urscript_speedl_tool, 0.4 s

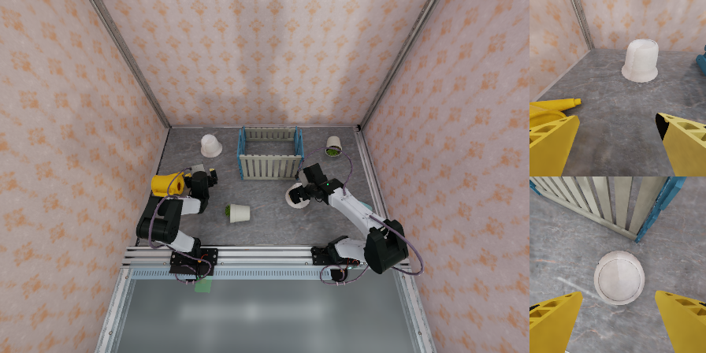R 169 877 424, -21 89 41, 89 1 45, 93. L -320 905 535, -28 41 87, 96 5 29, 93. Camera 985, 0 87 50, 100 1 0

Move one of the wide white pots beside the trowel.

speedl(in_tool([0.000, 0.002, 0.040, 0.00, 0.00, 0.00]), a=5) # right
rq_move(0) # right
speedl(in_tool([0.000, 0.000, 0.000, 0.00, 0.00, 0.00]), a=5) # left
rq_move(0) # left
